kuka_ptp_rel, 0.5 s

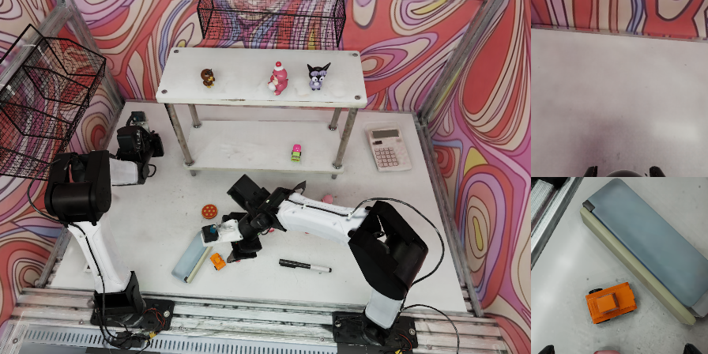R joints 56 103 68 -32 -31 -51, 159 76 78, -22 59 -78, 92 39 3, 67. L joints 8 117 57 34 1 0, 527 378 63, 89 13 -43, 14 -99 0, 27. Camera -122 -44 853, 54 4 -84, 6 -100 0

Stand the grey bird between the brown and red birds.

R: PTP_REL {A1 0.02, A2 0.10, A3 0.06, A4 -0.02, A5 0.13, A6 0.09}
R: GRIP(68.0)
L: PTP_REL {A1 0.05, A2 -0.01, A3 -0.06, A4 0.22, A5 0.06, A6 0.02}
L: GRIP(0.0)
